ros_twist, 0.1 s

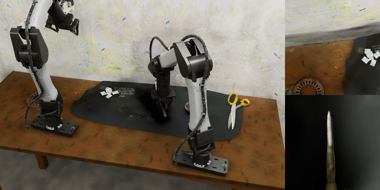R 249 -97 18, 1 -3 -100, 46 -89 3, 31. L 277 357 314, 46 1 -89, 1 -100 -1, 93. Camera -767 -338 905, 75 25 -61, 31 -95 0

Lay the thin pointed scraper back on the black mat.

right_twist: {linear: {x: 0.035, y: 0.024, z: -0.043}, angular: {x: 0.07, y: -0.08, z: -0.01}}
right_gripper: {position: 0.032}
left_twist: {linear: {x: 0.000, y: 0.000, z: 0.000}, angular: {x: 0.00, y: 0.00, z: 0.00}}
left_gripper: {position: 0.093}
